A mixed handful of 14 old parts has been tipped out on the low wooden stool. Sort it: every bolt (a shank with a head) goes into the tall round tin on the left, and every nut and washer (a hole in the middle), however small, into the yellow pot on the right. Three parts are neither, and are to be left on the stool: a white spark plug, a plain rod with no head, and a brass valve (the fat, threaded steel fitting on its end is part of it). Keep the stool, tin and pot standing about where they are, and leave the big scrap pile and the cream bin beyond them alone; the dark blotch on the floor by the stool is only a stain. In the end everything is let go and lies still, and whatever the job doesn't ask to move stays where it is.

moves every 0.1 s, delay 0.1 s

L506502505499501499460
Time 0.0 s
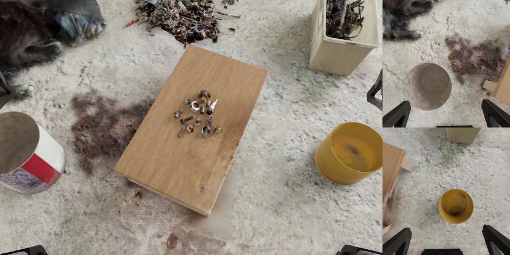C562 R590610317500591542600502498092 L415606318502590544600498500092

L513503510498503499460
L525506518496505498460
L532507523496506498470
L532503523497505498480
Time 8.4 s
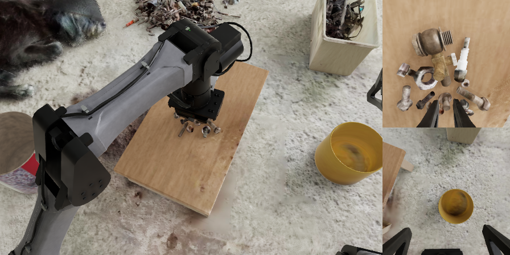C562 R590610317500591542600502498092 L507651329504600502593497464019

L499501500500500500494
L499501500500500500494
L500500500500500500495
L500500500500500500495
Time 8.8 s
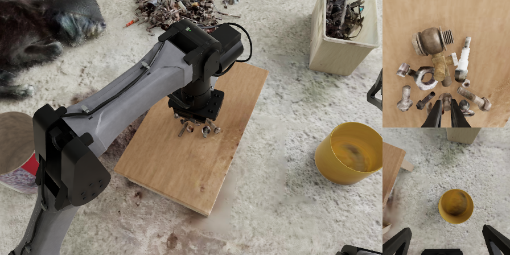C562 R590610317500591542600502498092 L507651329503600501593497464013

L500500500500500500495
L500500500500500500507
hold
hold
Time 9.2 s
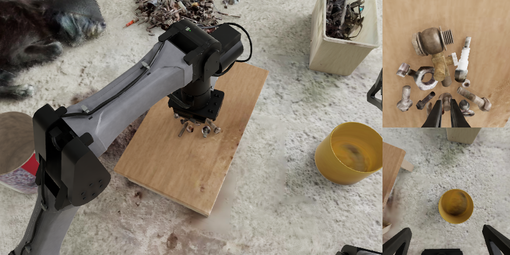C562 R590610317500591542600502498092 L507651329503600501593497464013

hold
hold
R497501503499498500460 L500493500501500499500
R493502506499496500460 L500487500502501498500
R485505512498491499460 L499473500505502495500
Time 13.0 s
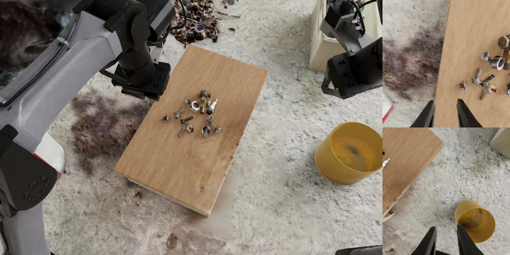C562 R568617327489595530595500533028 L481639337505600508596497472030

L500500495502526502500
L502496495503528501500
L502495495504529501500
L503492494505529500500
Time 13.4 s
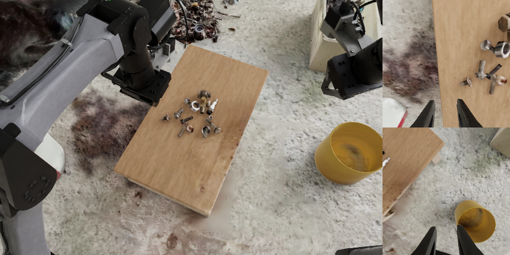C562 R568617327489595530595500533028 L480642335503600505586500449030

L503490494505529500500
L502487494506530499500
L503487495506530499500
L503487493506530499500
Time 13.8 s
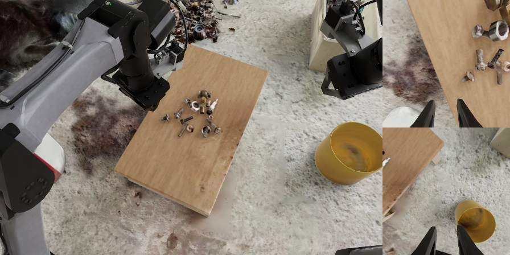C562 R568617327489595530595500533028 L479643334502600505570502428030

L504488494506530499500
L505489493506530499500
L505489493506531499500
L505489492506531500500
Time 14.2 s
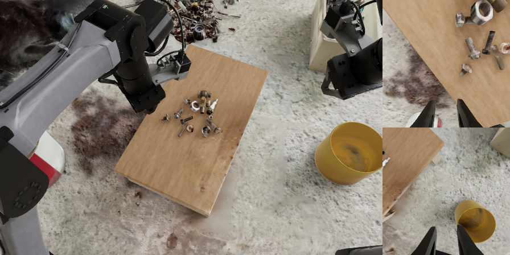C562 R568617327489595530595500533028 L479643332502600506548504413030

L505488492506531500500
L510492494504526500500
L513496495503521500500
L515498497502517500500
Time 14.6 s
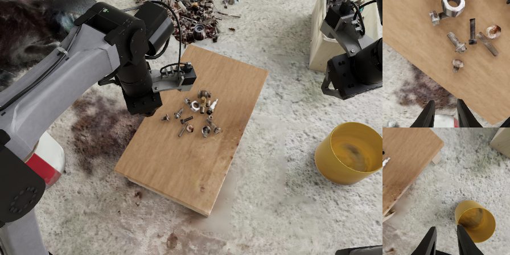C562 R568617327489595530595500533028 L480643331502600506526505404030

L515500498501513500500
L513501500501510500500
L513502502500507500500
L514503502500506500500
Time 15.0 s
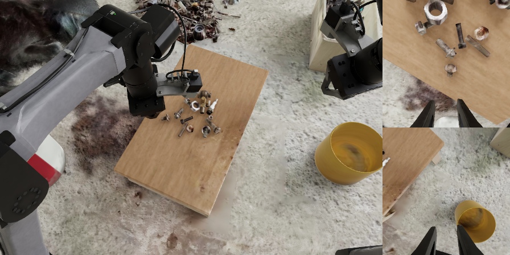C562 R568617327489595530595500533028 L482644330502600506517505402030

L515503502500505499500
L514504500499505500500
L512501500500505500500
L510499500500504499500
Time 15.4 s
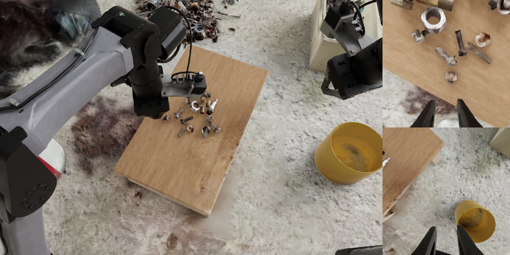C562 R568617327489595530595500533028 L484646331501600505515505401030

L507497498500503499500
L507497498
L507497499
L507497498
L507497498
L506497498
L506497498
L506497498
L507497498
L507497498
L506497498
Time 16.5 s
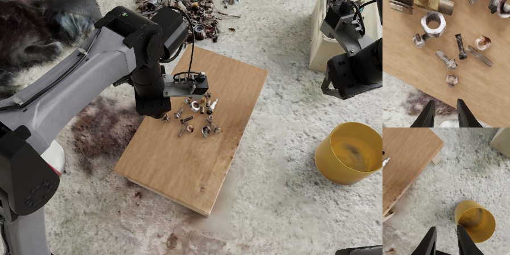C562 R568617327489595530595500533028 L485646331501600505514505401030

L505498498
L505498498
L505498498
L505498498
L505499498
L505499498
L504499498
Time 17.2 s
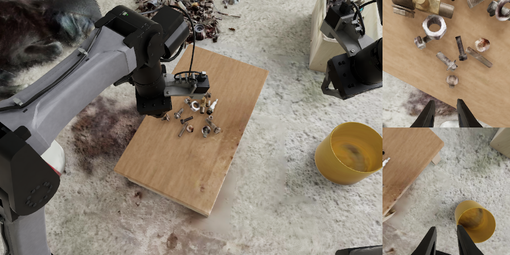C562 R568617327489595530595500533028 L485646331502600506513506401030

L503500498
L503500498
L502500497
L502500497
L502500497
L502500497
L505500496
L507501496
L509501495
L509502495
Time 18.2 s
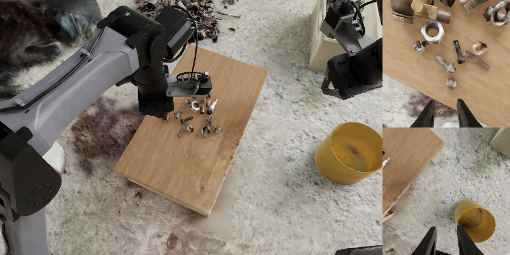C562 R568617327489595530595500533028 L487646331502600506512506401030

L508502496
L508502496
L506504497498498501500
L503506498497498501500
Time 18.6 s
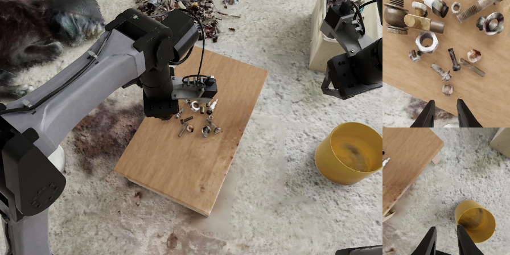C562 R568617327489595530595500533028 L490647330502600506510506401030

L501507498497498502500
L499508497496497502500
L499508497496497502500
L499507497497498502500
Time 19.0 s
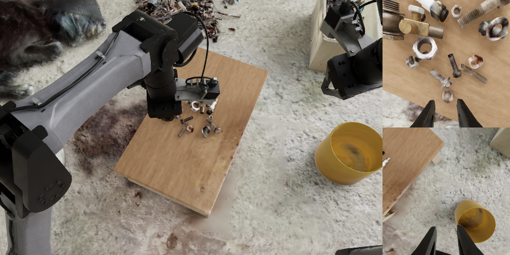C562 R568617327489595530595500533028 L490649331501600504510504401030

L498508497497498502500
L498508496496498502500
L498509496496498502500
L498510496496498503500
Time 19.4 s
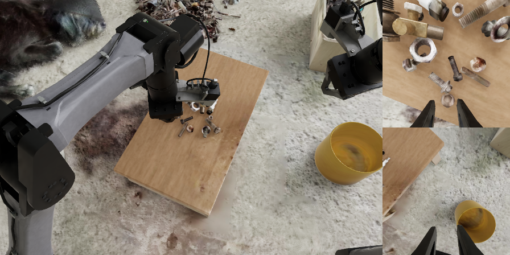C562 R568617327489595530595500533028 L490651331500600503510503401030

L498509496496498502500
L498508496496498502500
L498508496497498502500
L498508496496498502500
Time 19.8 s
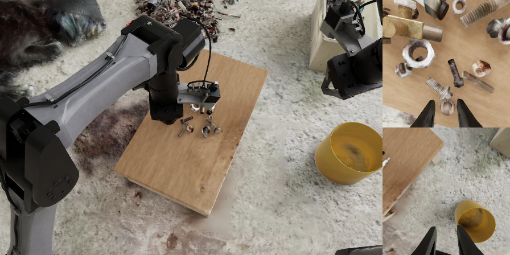C562 R568617327489595530595500533028 L490653331499600501510501400030

L498509496496498502500
L498510496496498503500
L500500500500500500500
hold
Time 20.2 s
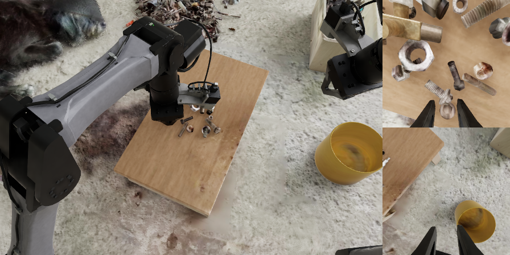C562 R568617327489595530595500533028 L490654331498600500510500400030

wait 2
L500500500500500500495
L500500500500500500495
L500500500500500500494
L500500500500500500494
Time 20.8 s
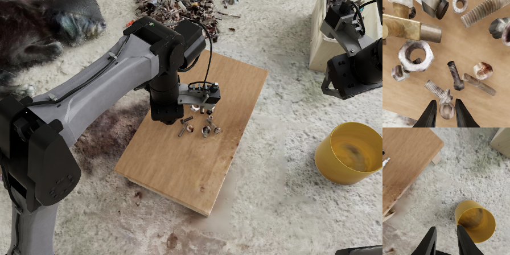C562 R568617327489595530595500533028 L490654331498600500510500400024

L500500500500500500494
L500500500500500500494
L500500500500500500494
L500500500500500500494
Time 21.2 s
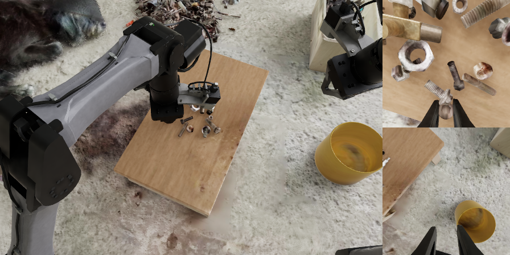C562 R568617327489595530595500533028 L490654331498600500510500400018

L500500500500500500495
L500500500500500500495
L500500500500500500507
hold
hold
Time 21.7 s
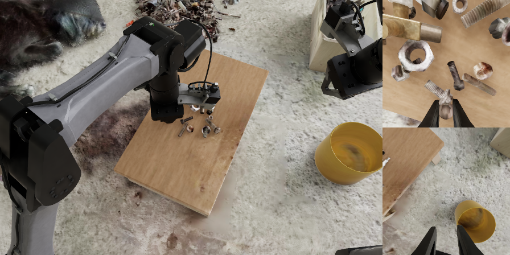C562 R568617327489595530595500533028 L490654331498600500510500400018

hold
R497500501500499500500 L500494500501499499500
R494501502499497499500 L500488500503498498500
R487503504499494499500 L499473500506496495500
R481505507498492498500 L499458499509494492500
R485505507499493498500 L499459499509494492500
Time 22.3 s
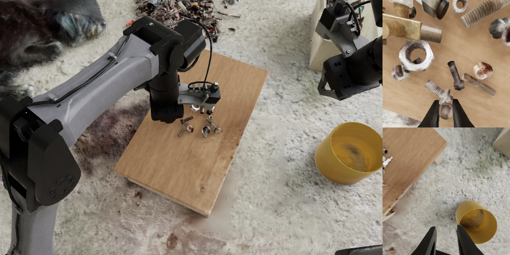C562 R564618327488595529593501537028 L490652331499600501511501401018

R485503508499493498500 L490453502510490491500
R484501509501492498500 L480455505509486491500
R485500509501492498500 L478463506508486493500
R483501509501492498500 L468473510505482494500
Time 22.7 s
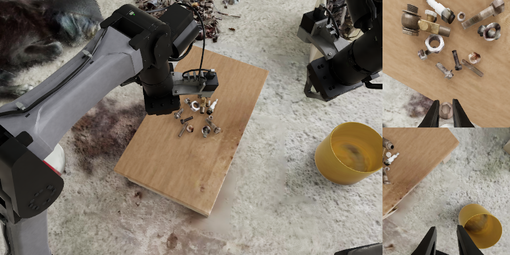C562 R560621327488596525591500543028 L489642331505599510517509402018

R483500509501492498500 L461483513503480496500
R483500509501492498500 L461490513502480497500
R481501509501491497500 L458491512502479497500
R480502509501491497500 L457488510503479496500
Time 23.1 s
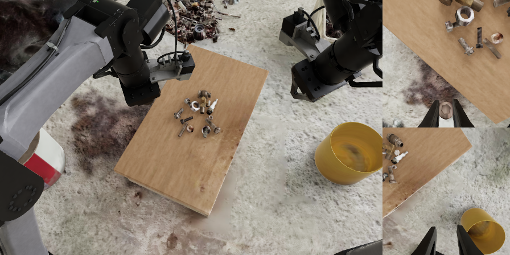C562 R553623328487596523586500550028 L476639335504599511536509407018

R482501508501492498500 L462486509505481496500
R481501508501492498500 L460485510506480495500
R481501507501491498500 L460486510506479495500
R481501507502492498500 L464488509505481496500
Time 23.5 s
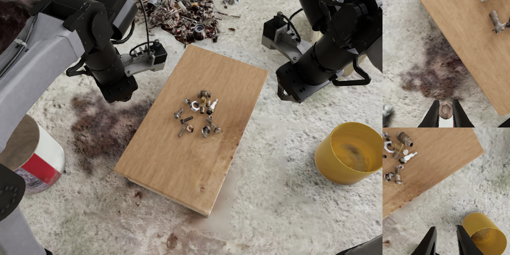C562 R548624328487597521582499557028 L465638337504599512551508414018

R480503506501491497500 L461488508505480496500
R479503506501491497500 L460489505506479496500
R481503506501492498500 L464489503506481496500
R480503505501492498500 L461488502506480496500
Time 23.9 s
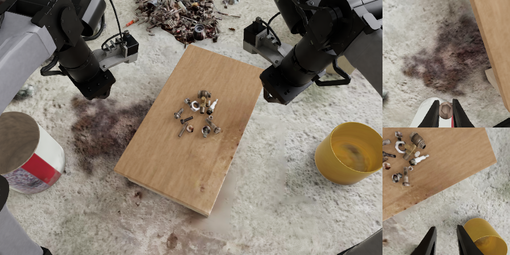C562 R541626328487597519577498564028 L453638338502599513566508425018

R479503504501491498500 L460488503507479496500
R481502505501492498500 L465490501506481497500
R479504504501491497500 L463491499506480497500
R478504503501491497500 L461490498507479497500
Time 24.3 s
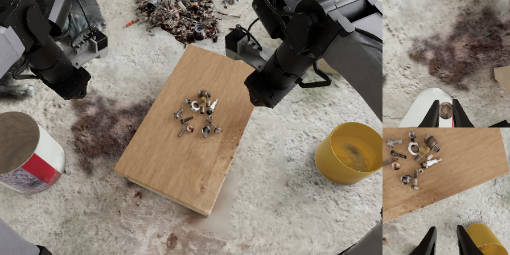C562 R535628328487598517572497570028 L441637338501599514579508439018

R480503503501492498500 L466491498506481497500
R479504502501491498500 L462490496507479497500
R478505502501491498500 L462491495507478497500
R480504502501492498500 L468493494507482498500
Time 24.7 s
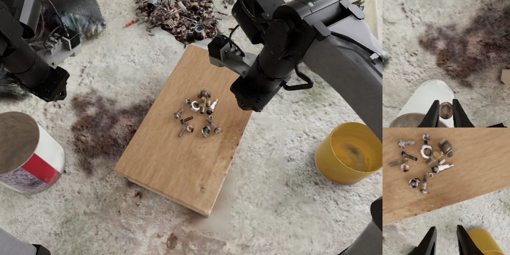C562 R528630326488598516565496576028 L428637336499599516590507457018

R478505501501491497500 L465492493507480498500
R477505500501491497500 L463492491508479498500
R481504501501492498500 L469493492507481498500
R479506499501491498500 L465492490507479498500
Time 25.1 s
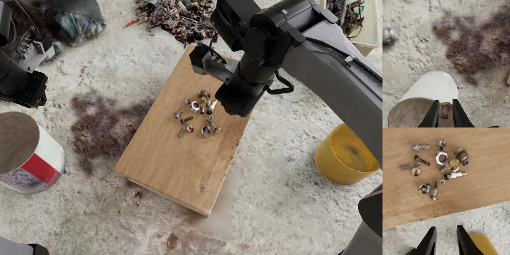C562 R521633324489598514557495582028 L417637332497599517597507475018

R477506498501491497500 L465493489508478498500
R480505499501492498500 L472494490507482499500
R478508499500492497500 L469494487508480499500
R479511499499492497500 L467494485508479499500
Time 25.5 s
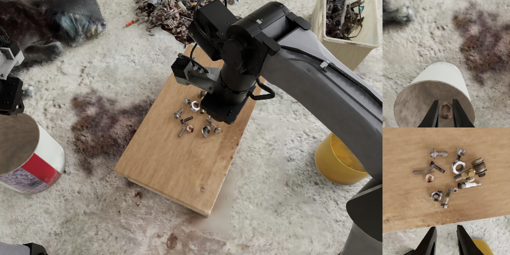C562 R515635322489599513551494586028 L408637328495598518600506493018

R483509501499494497500 L474495488507482499500
R483514500498495496500 L476507490507480498500
R485516503497496496500 L483519494508481498500
R488514503497497496500 L487521495507483498500
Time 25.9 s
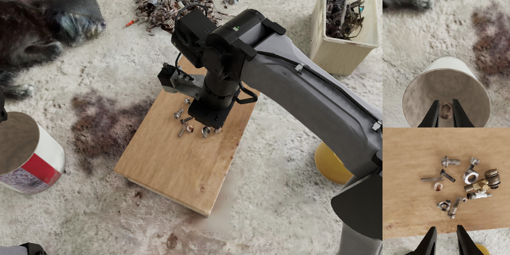C562 R510639322491599511546494589028 L401641322494598517599504511018

R491514502497498496500 L489518501508485499500
R493511501497499496500 L492512508510487500500
R494508501498499497500 L494513508510489500500
R495508500498499497500 L495511507509490500500
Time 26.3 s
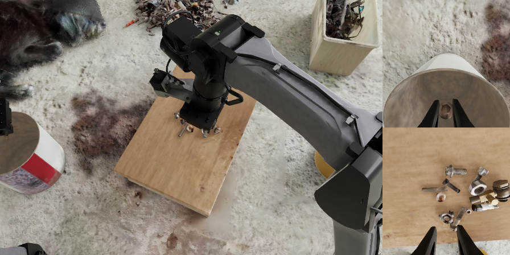C562 R507643322493599509544495589028 L399648321494598517598503521018

R498508499497500496500 L495507507509491500500
R498507499497500496500 L495503507509492501500
R499506499497500497500 L495499507508494501500
R501505497497500496500 L495499506507495501500
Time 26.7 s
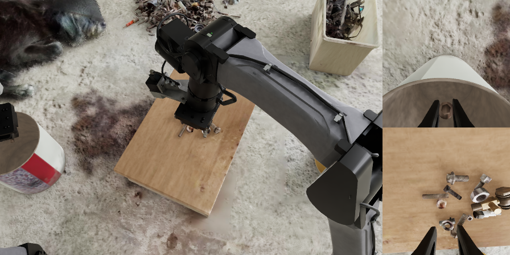C562 R505645323493599508544495590028 L399654321493598518596502527018

R501505496497500496500 L496499505507495501500
R500506496497500496500 L496503503506495500500
R501507496497500496500 L497504502506494500500
R501506497497500496500 L496501503506495500500
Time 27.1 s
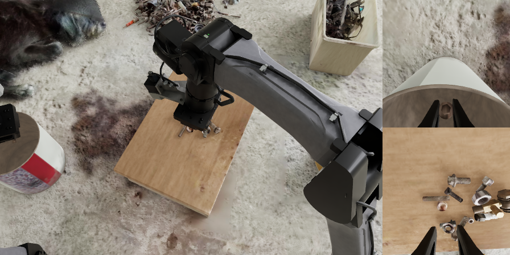C562 R504645323494599508543495590028 L399656321493598519596501529018

R502504497497501497500 L496498504506496501500
R502504497497501497500 L496495504506496501500
R503503497497501497500 L496496503506497501500
R502503497497501497500 L497496502505497501500
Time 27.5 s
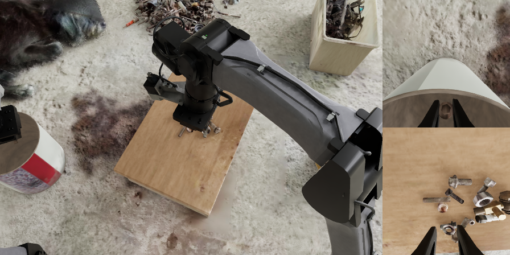C562 R504646323494600508543495590028 L399656322493598519595501530018

R503503497497501497500 L497496502505497501500
R503503497497501497500 L497495502505497501500
R503503496497501497500 L496495502505497501500
R503503497497501497500 L496495502505497501500
R503503497497501497500 L497495502505497501500
R503503497497501497500 L497495502505497501500
R503503497497501497500 L497495502505497501500
R503503497497501497500 L497495502505497501500
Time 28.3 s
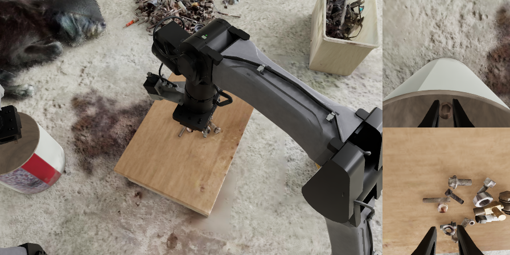C562 R504646323494600508543496590028 L399656322493598519595501530018

R503502496497501497500 L496495502505497501500
R503502496498501498500 L497495502504498501500
R502500497 L497495502504498501500
R501500498 L497495502504498501500
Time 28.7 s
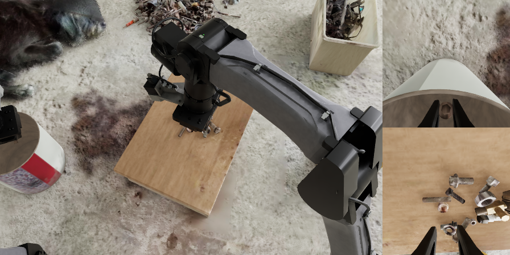C562 R505647323496600506543496590028 L399656322493598520595501531018

R501500498 L497495502504498501500
R501500498 L497495501504498501500
R501500498 L497495501504498501500
R501500498 L497496501504498501500
R501500498 L497496501503498501500
L497496501503498500500
L497496501503498500500
L497496501503498501500
L497496501503498501500
R499500500 L497499501503498500500
R497501500 L497502501503498500500
R495501501 L497503501503498501500
R494502502500500499500 L497505501503498500500
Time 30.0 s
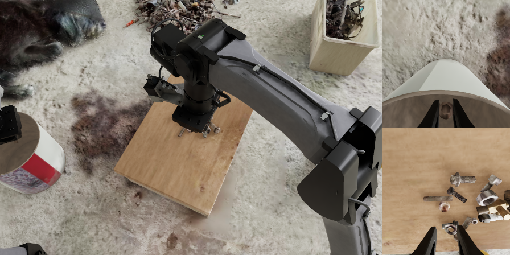C562 R505647322497600505544497590028 L399657322493598521595501531018

R492502503 L497506502503498501500
R493502503 L497505503504498501500
R496504502499500499500 L497506503503498501500
R498505502 L497506503503498501500
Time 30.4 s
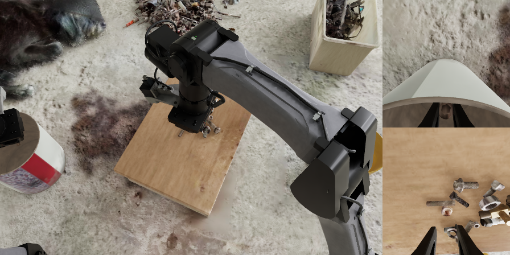C562 R503647322498600505543496590028 L399659321492597521595501531018

R499506502 L496506503503498501500
R498506503499500499500 L497507502503498500500
R498508503 L497508502
R498508503498500499500 L497508503
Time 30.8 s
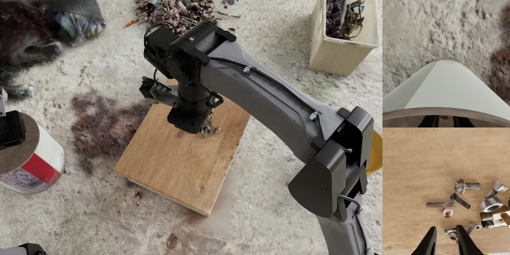C562 R503649322499600504543497590028 L399661321492597522595501531018

R499508502 L497509503
R499507502499500499500 L497509503
R499506502 L497510502
R498508502498500499500 L497511502
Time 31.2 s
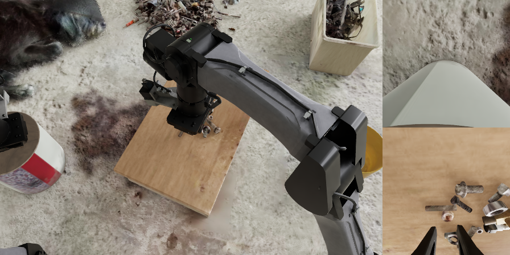C562 R503650322500600503543497590028 L399663322492597523595501531018

R498510502 L497512502
R498510502 L497512502
R499508502499500499500 L497512502
R499507502 L497512503
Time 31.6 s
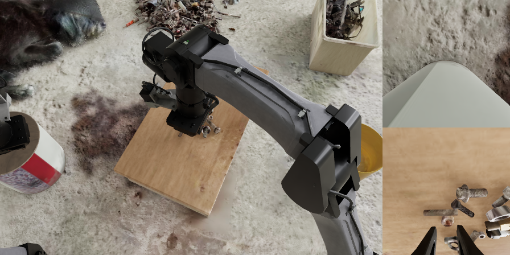C562 R503652322501600502543498590028 L399665322492597523595501531018

R499508502498500499500 L497511502
R499510502 L497509502
R499511502 L497506502
R499510502498500499500 L497505502
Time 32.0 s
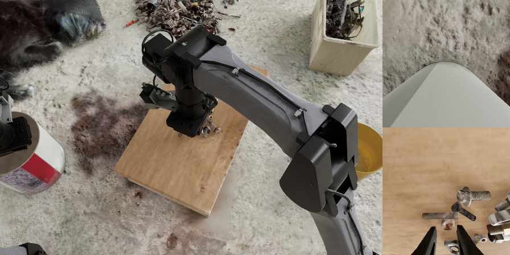C562 R503654322502600501543498590028 L398667322492597523595501531018

R499510502 L497505501
R499512502498500498500 L498505501
R499512502 L498505500
R500500500500500500500 L500500500500500500500
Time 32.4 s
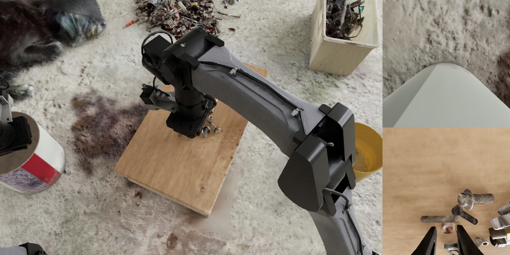C562 R503654322503600500543499590028 L398667322492597523595501531018

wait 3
R500500500500500500495 L497503500
R500501500500500500495 L495505500500498500500
R500500500500500500494 L496505501
R500500500500500500494 L496505501500498500514
R500500500500500500494 L497504501501498500511
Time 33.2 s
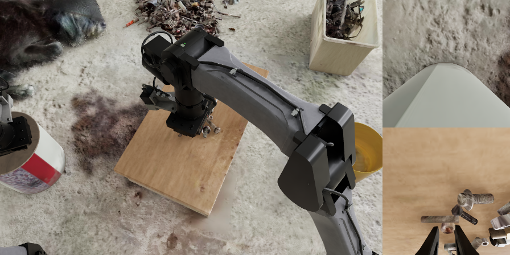C562 R503654322503600500543499590019 L398667322492597523595501531023

R500500500500500500494 L497503501501498500506
R500501500500500500494 L497503501
R500500500500500500494 L497503501
R500501500500500500495 L497503501
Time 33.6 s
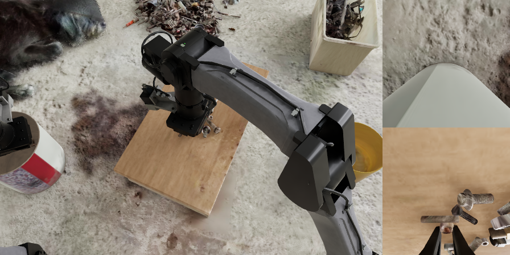C562 R503654322503600500543499590016 L398667322492597523595501531030

R500500500500500500507 L497503501
L497503501
L497503501
L498503500
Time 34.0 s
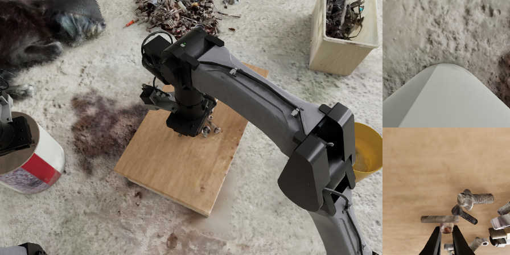C562 R503654322503600500543499590016 L398667322491597524595501532030

L499503500
L499503499
L499502499
hold
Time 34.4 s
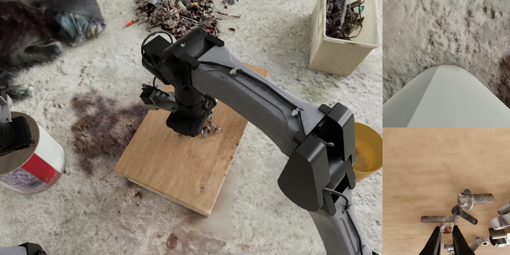C562 R503654322503600500543498590016 L397668322491597524594500533030

L500502499
hold
L501502499
hold
hold
L500502499
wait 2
R500495500501500501500 L500493500
R500489500502501502500 L500485501
R500476500505501505500 L500465502
R501463500507502507500 L499445503500501500500
R510448503510506510500 L500429501
R520438505512509512500 L502424493
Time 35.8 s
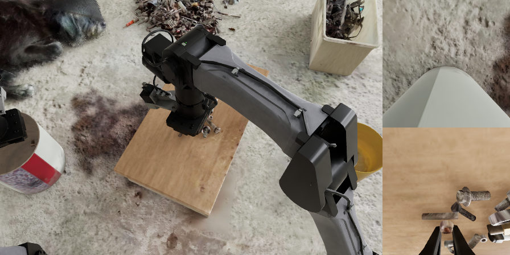C562 R503650322500600503545497589016 L396657326491596526594500533030

R533449510510513510500 L510433491498505500500
R543467515506516506500 L517444491496508499500
R542485519503516503500 L521458492495509499500
R540494518501515502500 L532472499494513499500
